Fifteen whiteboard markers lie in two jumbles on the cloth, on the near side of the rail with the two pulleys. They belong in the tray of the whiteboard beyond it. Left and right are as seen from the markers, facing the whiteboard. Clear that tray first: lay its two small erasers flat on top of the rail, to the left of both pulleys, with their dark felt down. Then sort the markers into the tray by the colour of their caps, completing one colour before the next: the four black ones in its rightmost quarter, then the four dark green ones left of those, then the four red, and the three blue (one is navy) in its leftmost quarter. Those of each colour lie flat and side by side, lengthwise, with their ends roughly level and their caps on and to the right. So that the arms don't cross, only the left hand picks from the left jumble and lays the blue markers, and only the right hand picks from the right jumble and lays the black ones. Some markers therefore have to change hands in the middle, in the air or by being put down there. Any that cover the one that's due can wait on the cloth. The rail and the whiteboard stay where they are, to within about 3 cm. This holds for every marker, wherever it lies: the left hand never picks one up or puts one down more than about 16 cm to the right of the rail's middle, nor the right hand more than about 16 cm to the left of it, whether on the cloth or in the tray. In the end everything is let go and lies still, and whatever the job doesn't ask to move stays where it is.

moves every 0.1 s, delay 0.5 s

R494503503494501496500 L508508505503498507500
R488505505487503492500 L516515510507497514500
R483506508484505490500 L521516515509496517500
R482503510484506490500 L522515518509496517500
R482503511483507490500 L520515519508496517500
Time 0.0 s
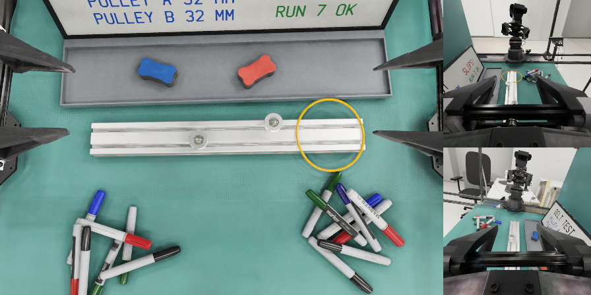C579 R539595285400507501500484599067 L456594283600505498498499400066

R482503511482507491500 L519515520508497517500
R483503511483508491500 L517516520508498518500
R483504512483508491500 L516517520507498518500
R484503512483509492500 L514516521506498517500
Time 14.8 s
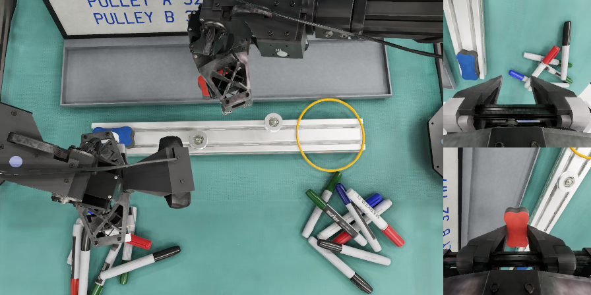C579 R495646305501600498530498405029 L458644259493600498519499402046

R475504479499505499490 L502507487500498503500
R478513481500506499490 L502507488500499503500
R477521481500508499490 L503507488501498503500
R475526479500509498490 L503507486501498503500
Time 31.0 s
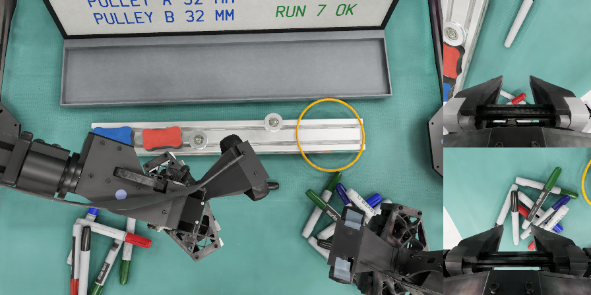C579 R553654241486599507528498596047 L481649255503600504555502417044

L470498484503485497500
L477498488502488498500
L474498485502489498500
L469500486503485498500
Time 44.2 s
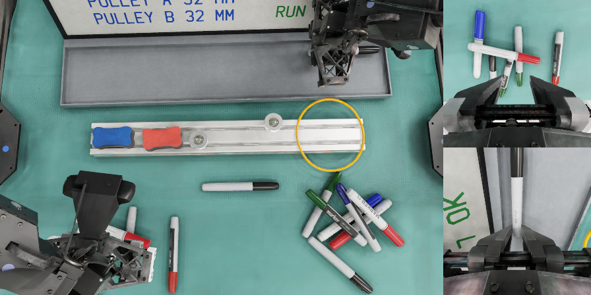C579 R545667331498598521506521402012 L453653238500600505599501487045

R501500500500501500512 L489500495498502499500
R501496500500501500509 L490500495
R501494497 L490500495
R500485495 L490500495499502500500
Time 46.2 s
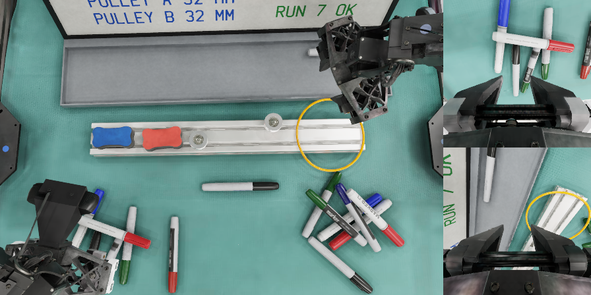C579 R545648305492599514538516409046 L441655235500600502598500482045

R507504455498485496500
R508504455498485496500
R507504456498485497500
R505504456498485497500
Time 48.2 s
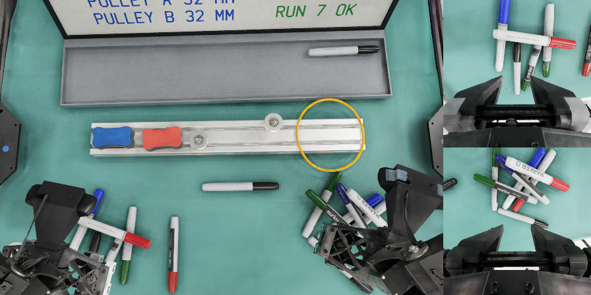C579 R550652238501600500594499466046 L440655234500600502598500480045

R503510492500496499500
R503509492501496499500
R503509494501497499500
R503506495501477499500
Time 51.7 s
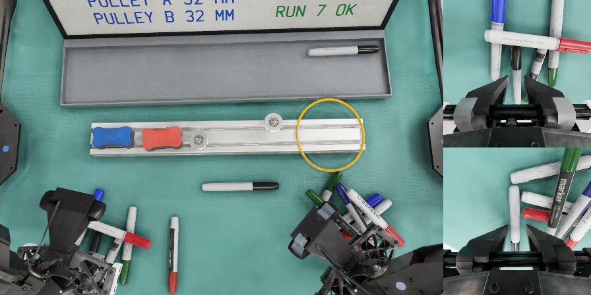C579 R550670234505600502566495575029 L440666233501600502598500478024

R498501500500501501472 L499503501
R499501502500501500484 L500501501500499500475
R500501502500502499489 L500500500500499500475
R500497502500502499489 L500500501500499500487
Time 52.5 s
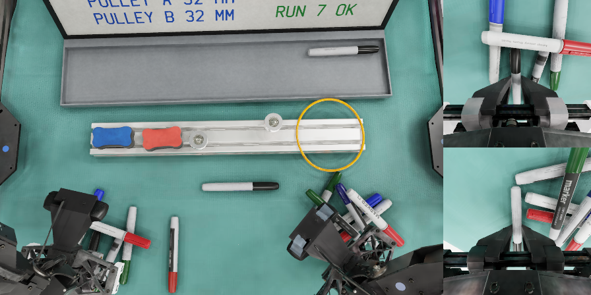C579 R549670233503600501566497575012 L440667233501600502598500478013

R496450499 L501467499
R496463499 L503466497
R496479500 L504472496
R496491500 L503479497
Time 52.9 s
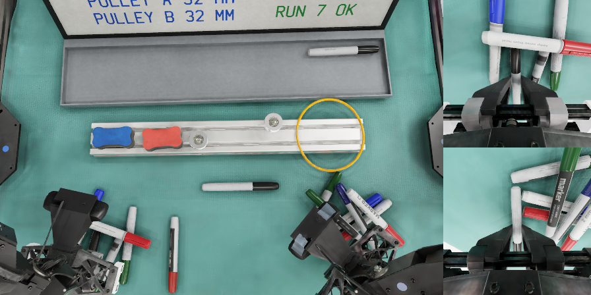C579 R551667234505600503566494575012 L439667233500600503598501479013

R496493500 L503483497
R496493499 L504485496
R495493499 L504486496
R496494500 L504486496
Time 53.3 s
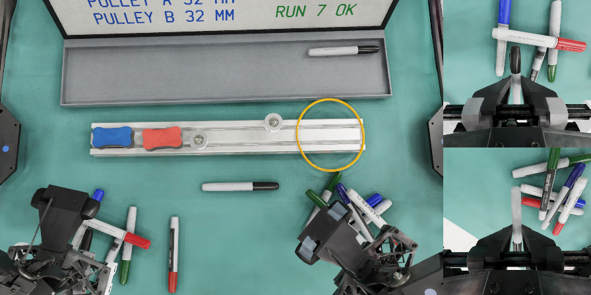C579 R551656234506600503566494575012 L439658234499600504598501479013

R498497500 L504486496
L504487496
L504490496
L504493497
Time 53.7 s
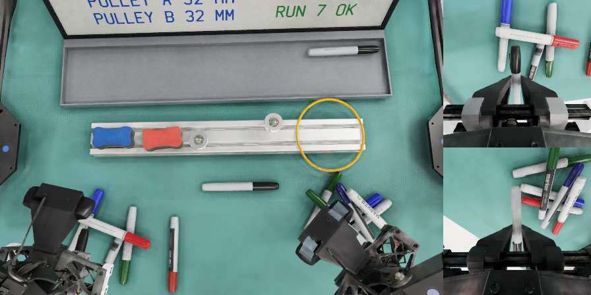C579 R550655234505600502566495575012 L439654234499600504598501479013

L504494496
L503495497
L504495496
L504495497
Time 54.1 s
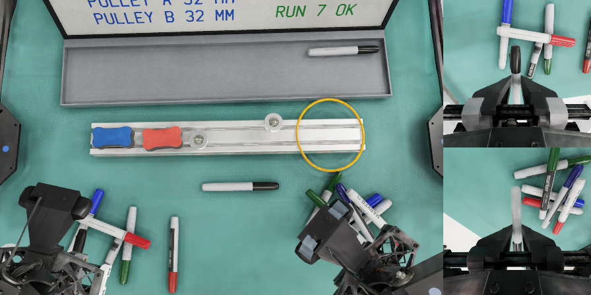C579 R550654234504600502566496575012 L439652234499600504598501479013

L503496497
L502497498
hold
hold
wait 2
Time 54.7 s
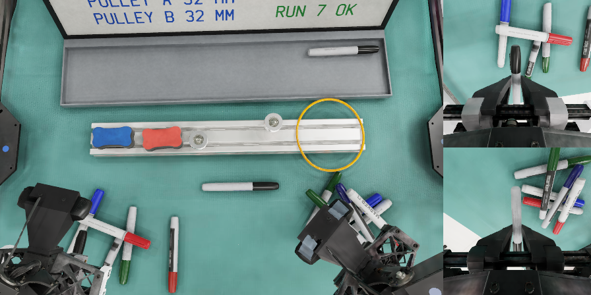C579 R550654234504600502566496575012 L440651233500600503598500479013

L513500504498508500490
L528500508497515501490
R501493513501497500490 L537501513497517501490
R502485526502493500490 L540503515498514502490
R503484533503492499490 L534504513499512502490
R506490540503493498490 L531503512499511502490
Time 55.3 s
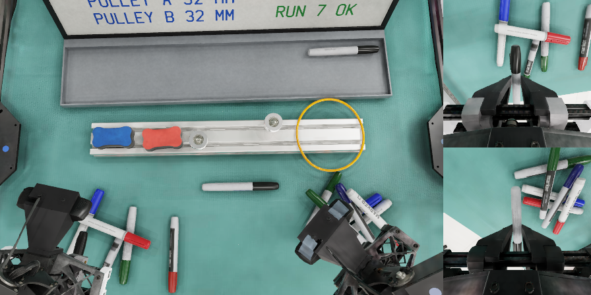C579 R550654234504600502566496575012 L440650232501600502597500475013

R507495543503492497490 L531503511499512502490
R508496545503492497490 L533503512499512502490
R506499531503495497490 L523504510499507501490
R507502532503495497490 L523503510499507501490
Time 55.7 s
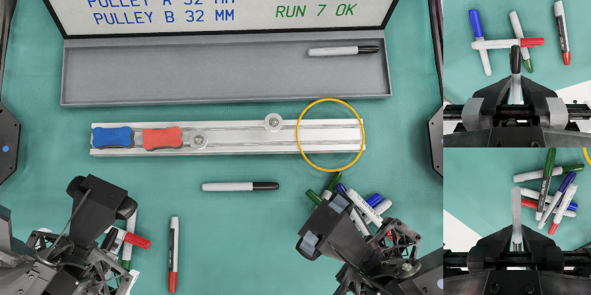C579 R549649240503600502561496579012 L454649236500600498589499454013

R508505536503492497490 L526503510499510502490
R508505544504491497490 L531503512499512502490
R507504533503495497490 L522503511499508501490
R507504532503495498490 L523503511499508501490
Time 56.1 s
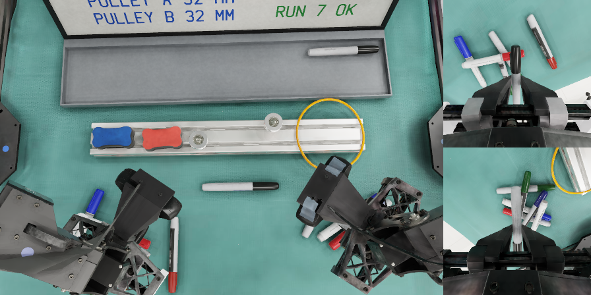C579 R550646253504600505554494584012 L463649238498600496582500443013

R508505536503493497490 L526503510499510502490
R509506543503492497490 L532502512499512502490
R507506531502495497490 L523502511499507501490
R507505531502494497490 L523502511499507501490
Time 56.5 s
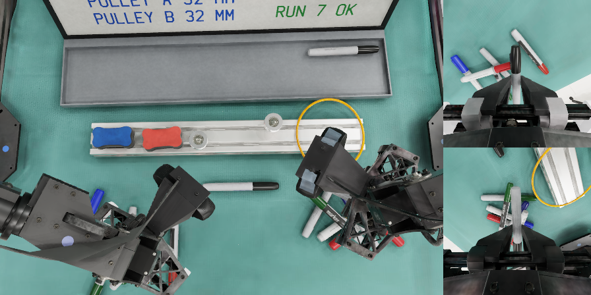C579 R551646263505600507548492587012 L470650241496600495575500433013

R508505534503492497490 L527501510499510501490
R509505543503492497490 L532501512499513502490
R508506531502495498490 L523501511499508501490
R508506530502495498490 L524501512499507501490
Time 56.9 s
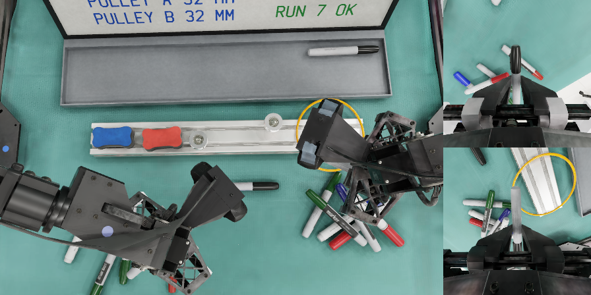C579 R552646275505599510541489591012 L478650243493600495565501424013

R508506533503493497490 L527501511499510501490
R508505542503492497490 L532500513499512501490
R508506530502495497490 L523500512499508501490
R508506529502495497490 L524499513499508501490
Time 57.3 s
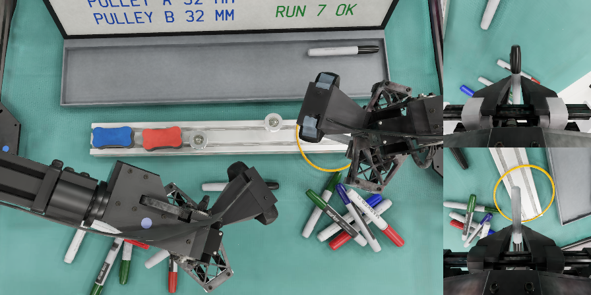C579 R552645286504599512533487594012 L486650245490599495555501416013

R507506532502493498490 L527500512499510501490
R508506541502492498490 L532499514499512501490
R508506530501495498490 L523499512500508501490
R507509529501495497490 L524499513500508500490
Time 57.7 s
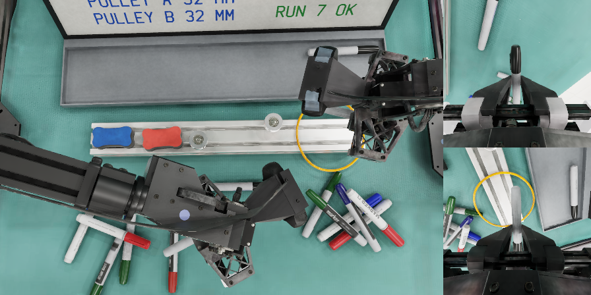C579 R553645298504599515526484595012 L494650247488599495544501410013

R506512531502493497490 L528500513499510501490
R508514539502492497490 L532501515499512501490
R507512528501495498490 L523499513500507500490
R507522521501494497490 L517508513500508500490
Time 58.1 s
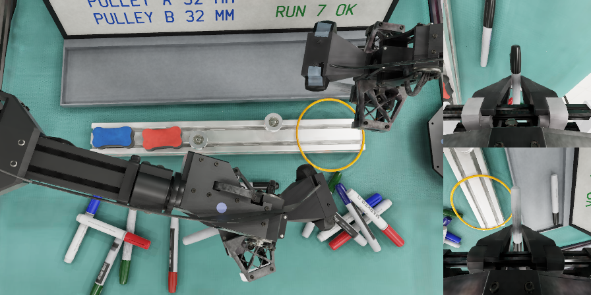C579 R554645309502598518518482597012 L502651250485599496531501405013

R506533519501492497490 L515517510499512500490
R507538519501491496490 L514522510499513501490
R509539514500494496490 L507525510500509502490
R509540507499495496490 L502527509500506502490
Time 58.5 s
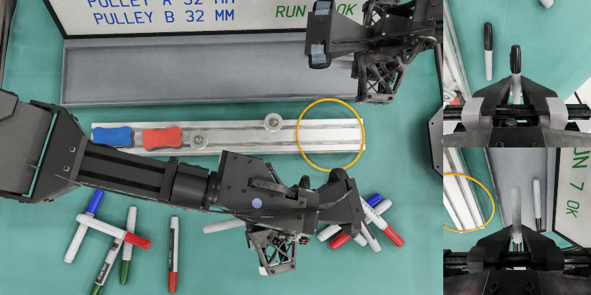C579 R555647320501598520510480597012 L511652252482598497519501402013

R509535502498497496490 L499524507500503501490
R509530501498499496490 L497521507
R508523499498499497490 L498515506
R508519499498500497490 L499510506
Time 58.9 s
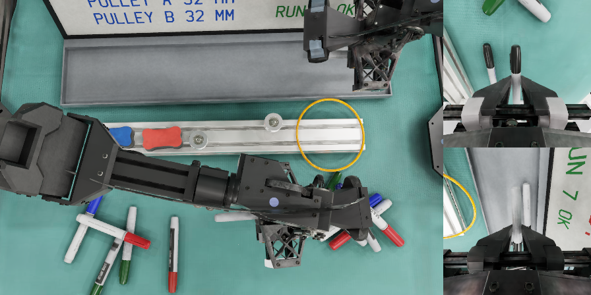C579 R555656327499597523501477597012 L514660253479598499505500400013

R508516498498500497490 L499507506
R509514498499500497490 L499507506
R508511498499501497490 L499507506
R507510498499501497490 L500506506
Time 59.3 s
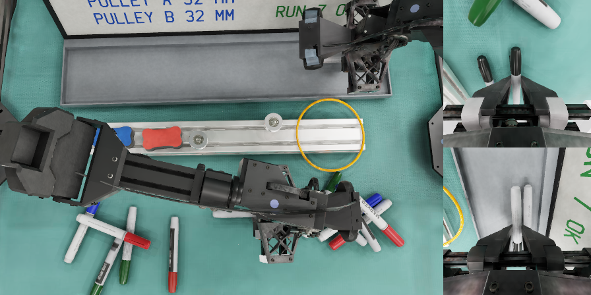C579 R556664328500597523498477597012 L513667254478597500503500400013

R505508498499500498490 L502502505
R502505499 L503499505500500499490
R502504499499500499514 L503498505500500499516
R502503499499500499511 L503496505500500498516
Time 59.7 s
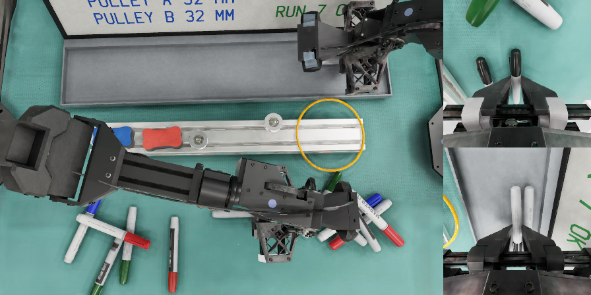C579 R556666329500597523498477597012 L513667254479598500502500400013

R502500498499500499508 L504493505499500498513
R502496498 L504490503
R502487496 L506480503
R501480494 L508471504
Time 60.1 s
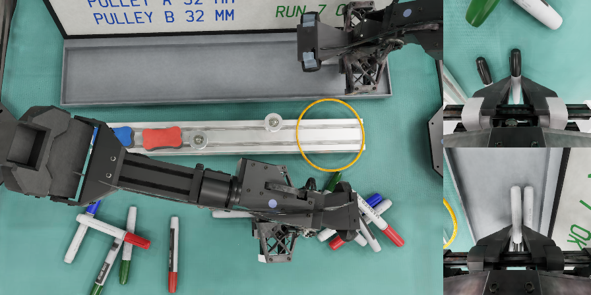C579 R556666329500597523498477597014 L513667254478598500502500400014

R496468489498500500512 L492468503500502497506
R490459484497500500512 L474468501500503496506
R482468476497499499520 L467467498499505492516
R477482469496499499514 L465469495498507491513
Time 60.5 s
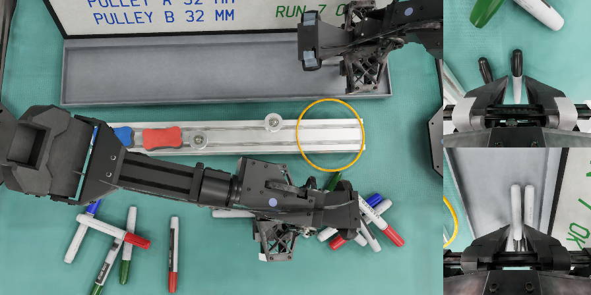C579 R556663329500597523499477597022 L514664254479598500502500400027

R474491466496499499508 L463478493499507491508
R483497477497499498500 L475485497499505494500
R483502477497500498500 L475488497499505494500
R480505474496501498500 L471491498499506494500
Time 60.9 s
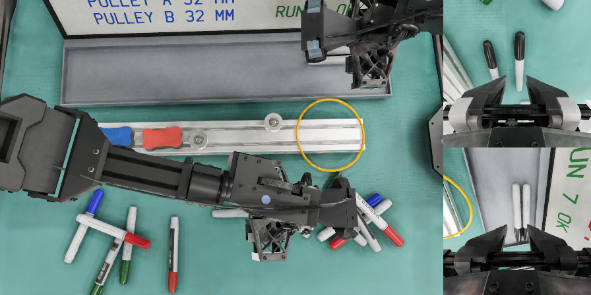C579 R553651325500598522499478598039 L507658255481598501501501400037

R474505467496500498500 L465491498499506493500
R482506475497499498500 L476491497499505494500
R482506476497499498500 L474493496499505494500
R479506474497500498500 L469495497499506494500
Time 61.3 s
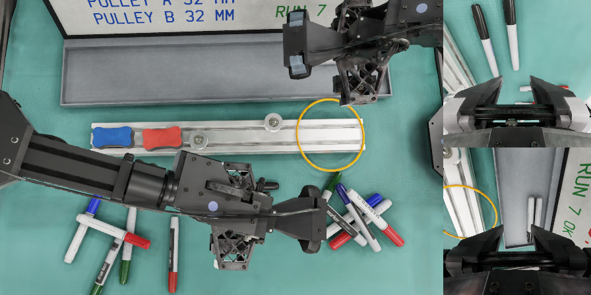C579 R546648316500598519499481598046 L496655253487599501494500400045

R474505468496500498500 L463495497499507493500
R482505475497500498500 L474495497499505494500
R482505475497500498500 L474496497499505495500
R480506473497500498500 L469498498499506495500
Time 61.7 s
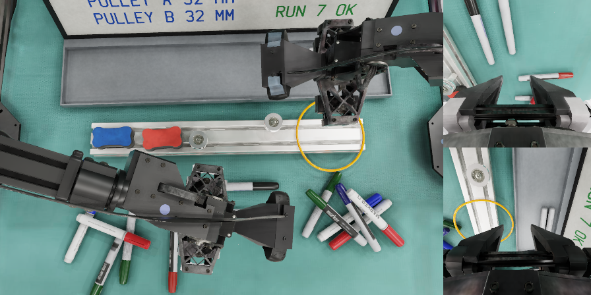C579 R537648307500599516499484599046 L485653252493600501488500401045

R475506467497500498500 L463498497498507494500
R483505475497499498500 L474498497498505495500
R482504476497499498500 L473499498499505495500
R479504474497500498500 L468500498499505495500
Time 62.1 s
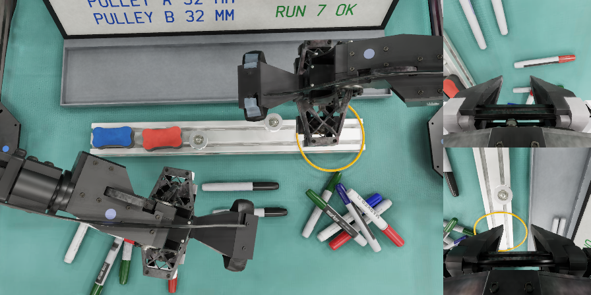C579 R530648298500599513500487599046 L475652251499600500482500402045

R474505468497500499500 L462500496498507494500
R482505474 L473501497499504496500
R482506475497500499500 L479503499499503497500
R479507474497501498500 L480504500499503497500
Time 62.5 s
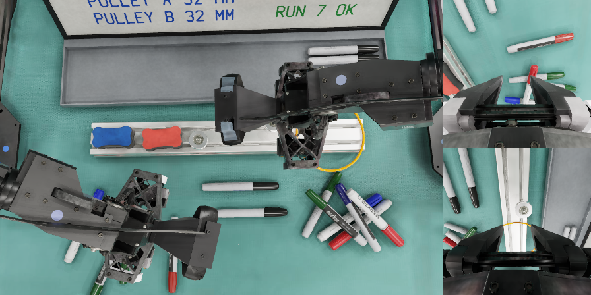C579 R523648290501600510499490600046 L466652250504600499477500403045

R477508472497501498500 L479504499499503497500
R483507475 L483504499499503498500
R488511481498499499500 L487504500
R491515486 L489504501500501499500
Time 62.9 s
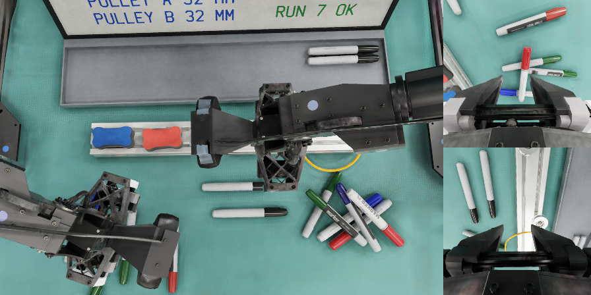C579 R516648281501600507499493600046 L456651248509600497471500404045

R492517488498500499500 L490504501
R493515490 L491504501500501499500
R494513491 L493504501
R495511492498500500500 L494503501
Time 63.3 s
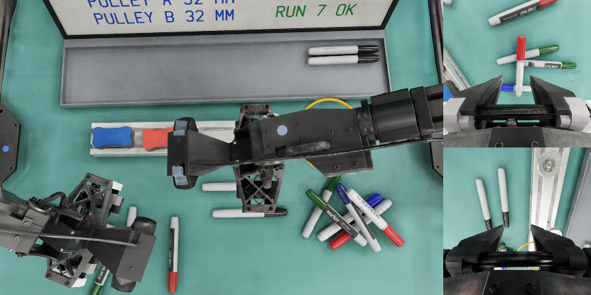C579 R509651273502600505500495600046 L450652248512599495467499405045

R496510492 L494504501
R496509493 L494504501500501500500
R496510493 L494504501
R497509493 L495503501
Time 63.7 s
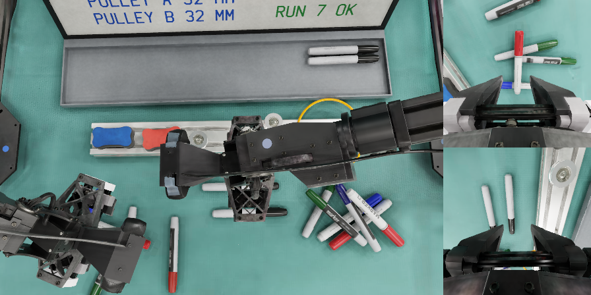C579 R507655271502600504500496600046 L448652247513599495467500406045

R498506494 L496503501
R499504496 L497503502
R500504497 L497504502
R500503498 L497504502
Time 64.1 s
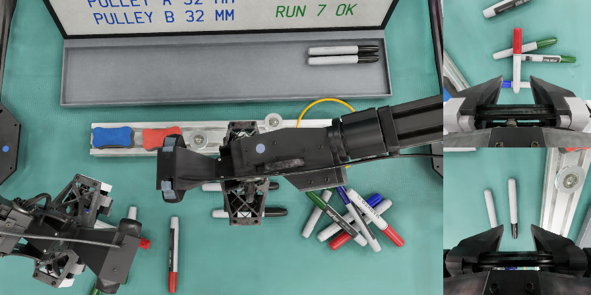C579 R505657269502600503500497600046 L447652247513599495466500406045

R500503498 L497504502
R500502498 L498503501
R501502498
hold
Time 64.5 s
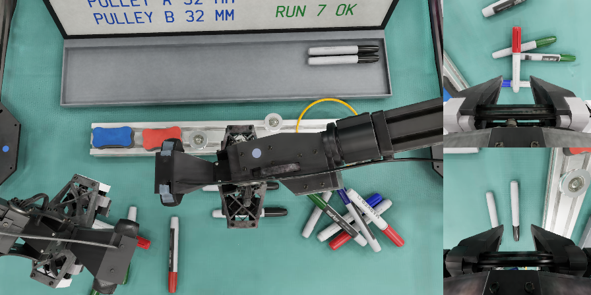C579 R505657269502600502500498600046 L447652247514599495466500406045

hold
hold
hold
hold
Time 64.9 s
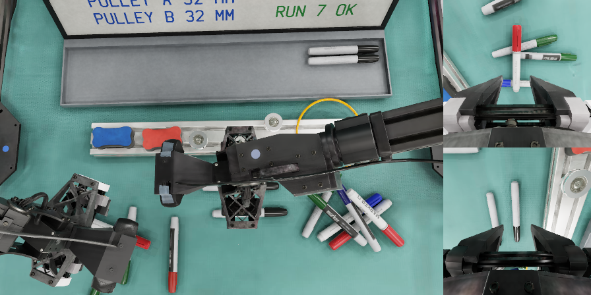C579 R505658268502600502500498600046 L446653247513599495466500406045

R504515501500500498483 L502504500501501503484
R507529501500499497483 L503507499502502506484
R509531502500499496490 L505507498503502507490
R507527502500499497500 L509508497503501508500
R505523502 L512511497504501509500
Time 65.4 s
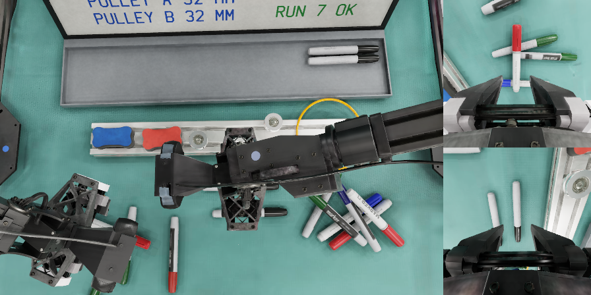C579 R505658268502600502500498600046 L446653248513599495466500406045

R505519502 L510515498502501507500
R505516502 L507518500501500503500
R504512502 L506516500
R504511502 L505513500
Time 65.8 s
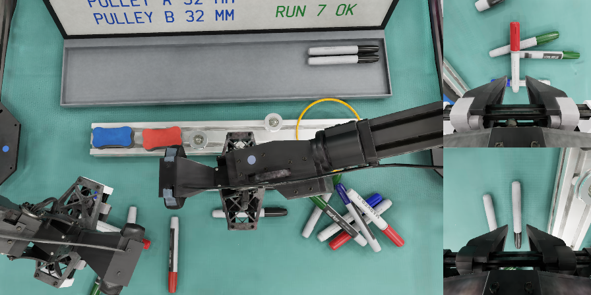C579 R506666268504600502500498600030 L446656247505600498464500407030

R504511502 L503510502
R505511503 L501509503
R503508502500500499500 L500507503
R500504502500500500500 L501505503
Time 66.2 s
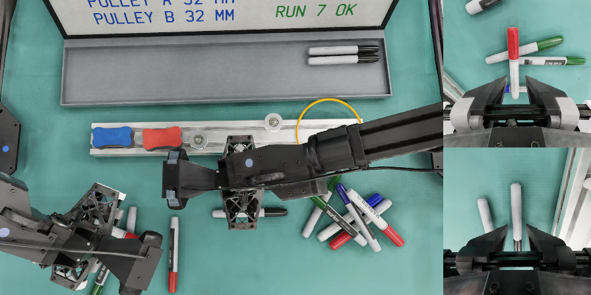C579 R506670268504600502500498600030 L448661246500600500463500407030

R499503502500500501470 L500504503
R499501501500500501470 L500503503
R500501502500500500483 L500501503500500501470
R502501502500500500489 L501501503500499501470
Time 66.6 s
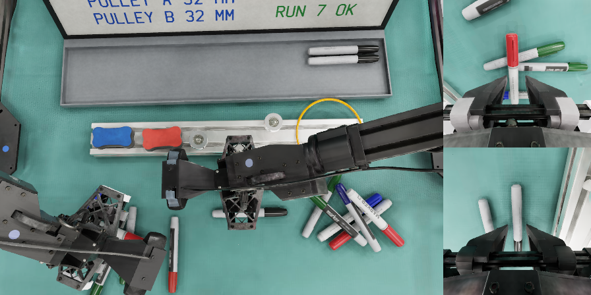C579 R506670268504600502500498600030 L449664245501600499463499407030

R502497502500500500489 L501500502500500500483
R502493502500500499489 L501500502500500500487
R502480502 L500496502500500500487
R501468502 L500492502500500500487
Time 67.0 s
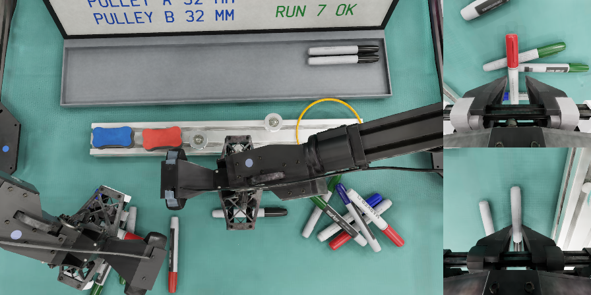C579 R505670268502600501500499600013 L449664245500600499463500407016

R497453501 L500482502
R496445501 L502473501
R498459502 L504472500500500499490
R498476502 L506475499
